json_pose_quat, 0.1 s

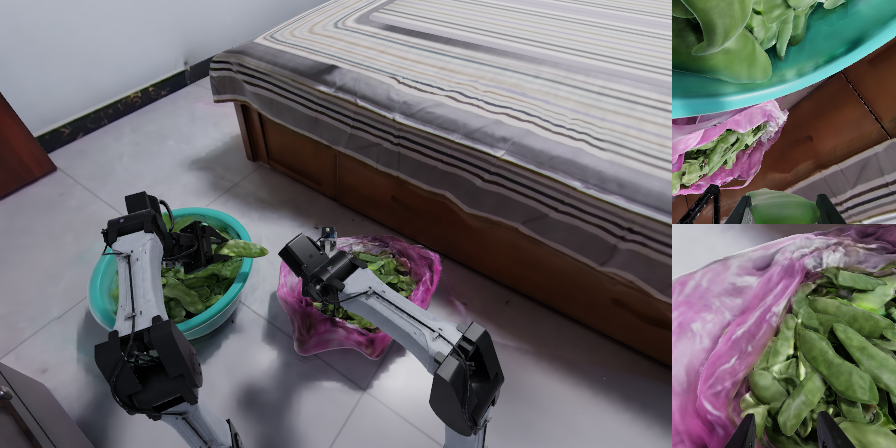R 353 41 200, 59 -2 -81, -3 -100 0, 38. L 392 284 257, 49 -54 -69, 87 25 42, 38. Camera -88 12 890, 67 2 -75, 2 -100 0
{"right": {"position": [0.353, 0.041, 0.200], "rotation": [0.007, 0.950, -0.016, 0.310], "gripper": 0.038}, "left": {"position": [0.392, 0.284, 0.257], "rotation": [0.392, 0.611, 0.687, -0.041], "gripper": 0.038}}

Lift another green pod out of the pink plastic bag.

{"right": {"position": [0.348, 0.031, 0.189], "rotation": [0.029, 0.954, -0.123, 0.270], "gripper": 0.037}, "left": {"position": [0.384, 0.327, 0.260], "rotation": [0.361, 0.535, 0.763, -0.035], "gripper": 0.036}}
